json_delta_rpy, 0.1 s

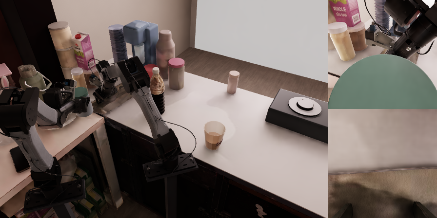R 531 -6 19, 39 31 -87, 62 -78 0, 70. L 388 89 147, 83 -48 -27, -50 -87 0, 80. Camera -616 -38 837, 75 -20 -63, -28 -96 -2

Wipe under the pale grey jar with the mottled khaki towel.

{"right": {"position": {"x": 13.5, "y": -5.9, "z": -3.4}, "rotation": {"roll": -0.9, "pitch": 0.3, "yaw": -0.7}}, "left": {"grip": 0.79}}
